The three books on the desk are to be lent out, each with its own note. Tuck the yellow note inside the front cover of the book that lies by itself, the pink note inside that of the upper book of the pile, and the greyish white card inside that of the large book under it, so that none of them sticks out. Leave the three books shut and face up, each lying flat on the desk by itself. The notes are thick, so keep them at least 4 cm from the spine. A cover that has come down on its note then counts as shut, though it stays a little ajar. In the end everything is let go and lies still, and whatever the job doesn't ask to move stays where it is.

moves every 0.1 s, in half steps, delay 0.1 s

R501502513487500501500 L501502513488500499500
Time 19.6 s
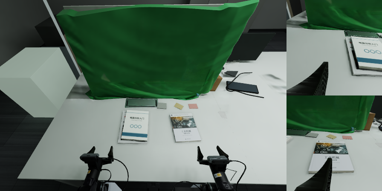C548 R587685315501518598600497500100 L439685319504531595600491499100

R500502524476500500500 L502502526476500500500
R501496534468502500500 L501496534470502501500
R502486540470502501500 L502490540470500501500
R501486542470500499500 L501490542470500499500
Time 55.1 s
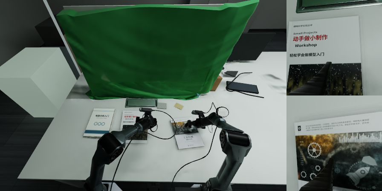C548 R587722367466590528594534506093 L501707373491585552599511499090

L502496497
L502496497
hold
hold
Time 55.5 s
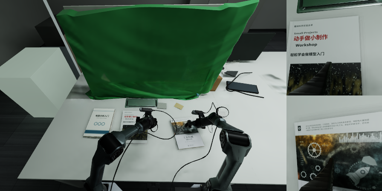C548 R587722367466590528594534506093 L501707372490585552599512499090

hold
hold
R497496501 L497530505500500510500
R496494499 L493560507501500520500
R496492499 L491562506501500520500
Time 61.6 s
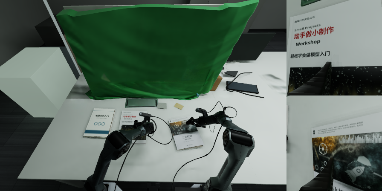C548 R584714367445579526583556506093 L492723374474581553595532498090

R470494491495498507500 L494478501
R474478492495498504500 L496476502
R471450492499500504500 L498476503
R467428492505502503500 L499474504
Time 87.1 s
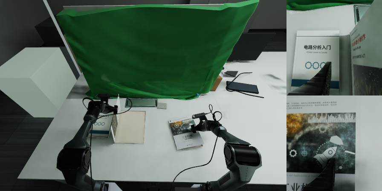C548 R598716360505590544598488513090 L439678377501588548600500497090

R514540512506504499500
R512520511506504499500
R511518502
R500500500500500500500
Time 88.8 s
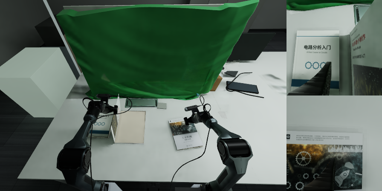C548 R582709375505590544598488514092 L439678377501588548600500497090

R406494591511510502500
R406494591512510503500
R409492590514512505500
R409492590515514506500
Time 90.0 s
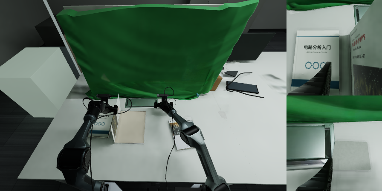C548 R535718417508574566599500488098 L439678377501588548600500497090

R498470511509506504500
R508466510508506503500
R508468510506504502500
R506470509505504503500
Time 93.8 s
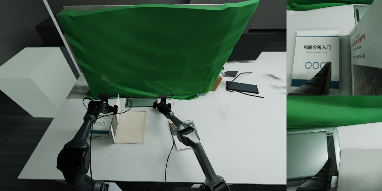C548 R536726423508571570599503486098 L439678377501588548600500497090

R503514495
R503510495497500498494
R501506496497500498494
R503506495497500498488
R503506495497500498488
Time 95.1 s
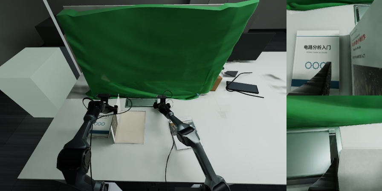C548 R535726423506571571599503488082 L439678377501588548600500497090

R507504497
R507486497
R507468497
R507438497
R507408500
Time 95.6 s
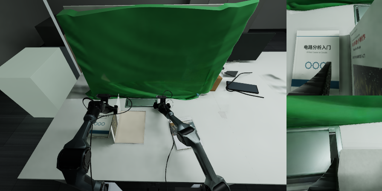C548 R535726422506572569599503488082 L439678377501588548600500497090

R485412480497488498500
R460416463497474498500
R428422449501462503500
R398428440504454508500
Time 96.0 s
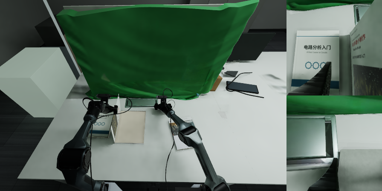C548 R536723413507580559600496494082 L439678377501588548600500497090

R378430434509450511500
R368428431511448515500
R369426430513448516500
R372426429515450517500
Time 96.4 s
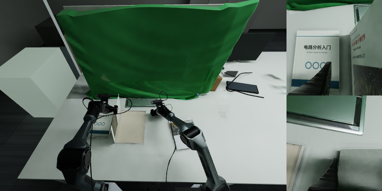C548 R523722397492584553598498519082 L439678377501588548600500497090

R372426429519452518500
R371426426521452519500
R371426426521452522500
R371426426521454522500
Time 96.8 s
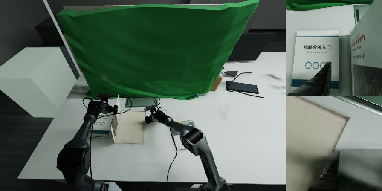C548 R509721381477584548591500542082 L439678377501588548600500497090

R371426426523454523500
R371426424525456524500
R373424423526454525500
R373424423527456528500
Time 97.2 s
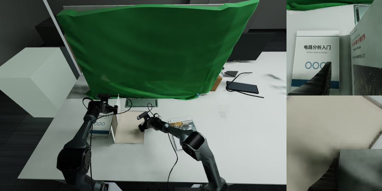C548 R494720366462582543578503563082 L439678377501588548600500497090

R402426455525468524500
R432428485521484522500
R454428507518494520500
R464430517518496520500
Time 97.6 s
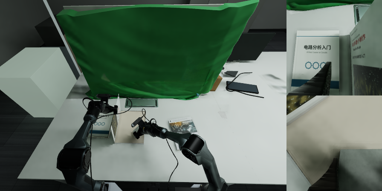C548 R486719358454579540569504572082 L439678377501588548600500497090

R464430517518496520500
R464430517516498518500
R469442513513498516500
R479460510509498511500
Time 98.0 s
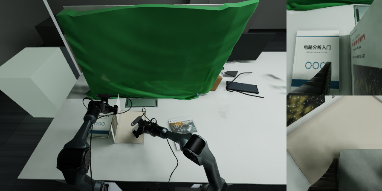C548 R484714360450575544569504572082 L439678377501588548600500497090

R485478504505498506500
R492490502
R496496499
hold
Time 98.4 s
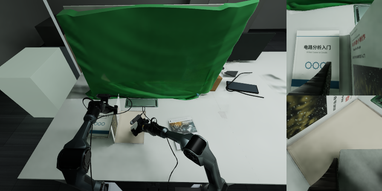C548 R482711361448572545568504573082 L439678377501588548600500497090

hold
hold
R494526498
R485550497
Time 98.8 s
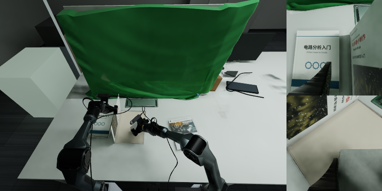C548 R482711361447572545568504573082 L439678377501588548600500497090

R479564498500498500500
R479570498
R487560501
R494550501
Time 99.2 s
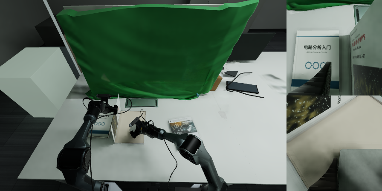C548 R479721360447572545567504574082 L439678377501588548600500497090

R498536503
R500530500
R503524499
R503518499
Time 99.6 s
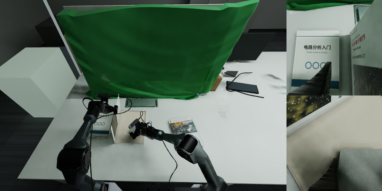C548 R478724361446571546567504574082 L439678377501588548600500497090

R504518498497500498518
R504516498497500498518
R504516498497500498510
R506516499
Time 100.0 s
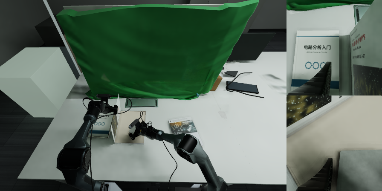C548 R478724361446571545567504574098 L439678377501588548600500497090

R506514499
R504510501
R504504501
R504498498
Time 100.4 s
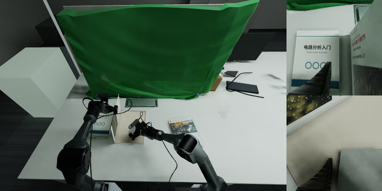C548 R478724361446571545567504574098 L439678377501588548600500497090

R507480497
R508460498
R521432497
R532404500502504501500
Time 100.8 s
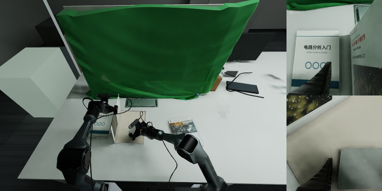C548 R479721360447573544567504574098 L439678377501588548600500497090

R562418472498504496500 L521508497
R593448442491504489500 L543516498
R613476420487504484500 L573508496
R619484414487504484500 L594498494
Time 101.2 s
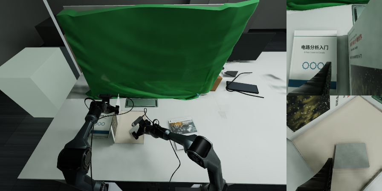C548 R490710353450575542568504573098 L445679377501587549600500497090

R620480417489506488500 L605496495
R621476423491506489500 L607498493
R623472427494508491500 L605510492
R625472428496508492500 L602520490
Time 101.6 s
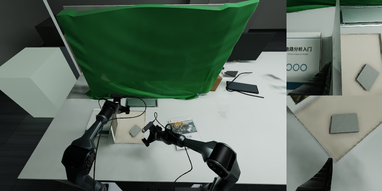C548 R509705339455580540571504571098 L463679376502587550600500497090

R628472430496512495500 L599530490
R630472434498514496500 L597538489
R632472438502518501500 L593548491
R633470441505520503500 L591554492500498500500
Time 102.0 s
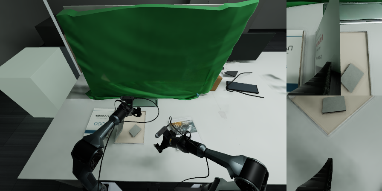C548 R529699328459580543575504566098 L480685375501587548600501497090

R633468451510526507500 L584562494500500493500
R633466458513530509500 L584564497502500487500
R626464468517536511500 L576576499501500484500
R621464476519538511500 L568586496501500484500
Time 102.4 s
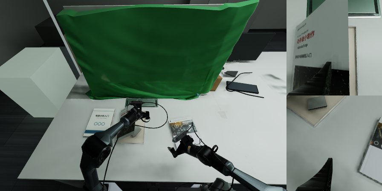C548 R549692322461573556585504553098 L494695375506587548600495498090

R611464491516542509500 L557596495500500483500
R606464505515544506500 L549600495500502483500
R597460528506546502500 L535588495501502488500
R590458545498546499500 L526576494502502494500
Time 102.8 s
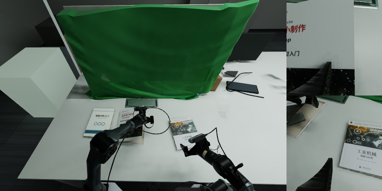C548 R567684323474565572595504530098 L501711374513587548599486499090

R566452577489538498500 L518556495
R544454603483530496500 L513542495
R521474575485516497500 L509532494
R510490536491508499500 L506528495
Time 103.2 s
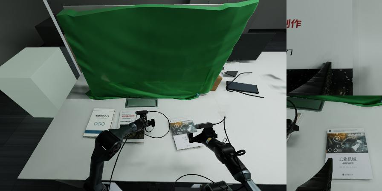C548 R574677338488570571599504513098 L503719374514586549599485499090

R508504506494504498500 L505520493
R507504497 L505514493
R506504499 L502516489
R506502499 L502516489
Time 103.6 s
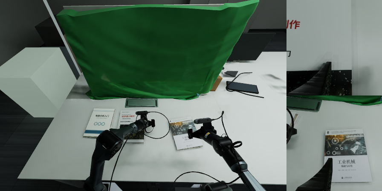C548 R574677338489571570599504511098 L503720375514586550599484499090

R506502499 L502516489
R504500498 L502516489
L502514489
L501514491
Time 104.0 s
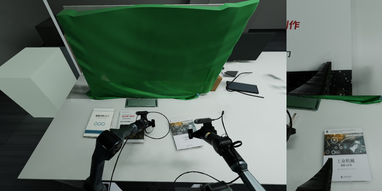C548 R575677338490572569599504511098 L503720375514585550599485497090

L501512491
L501512491
L503482492
L503452492
L500426493
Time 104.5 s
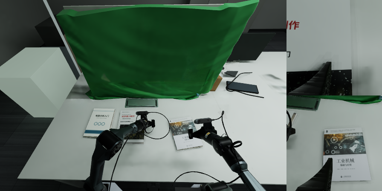C548 R575677338490572569599504511098 L504719374515586549599485497090

L499400497
L463400487501504503500
L428414468500512507500
L398428454500512510500
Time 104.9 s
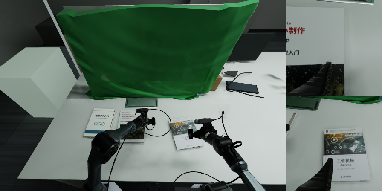C548 R575677338490572569599504511098 L501706371515587548599486494090

L381438450500510510500
L380440449502506508505
L384440450505506506505
L385440448507504505500
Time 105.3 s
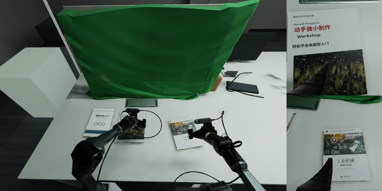C548 R575677338490572569599504511098 L482698363514587548599490489095

L385440448509502504500
L386440447512498503500
L386440447517496504500
L387442445518494505505
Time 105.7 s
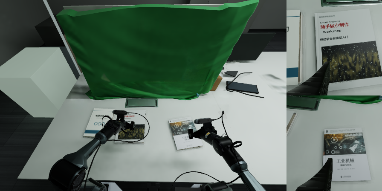C548 R575677338490572569599504511098 L464689354512584553599493489095

L387442445520492506505
L389442446523490509500
L390442444525488513500
L428460460516492509500
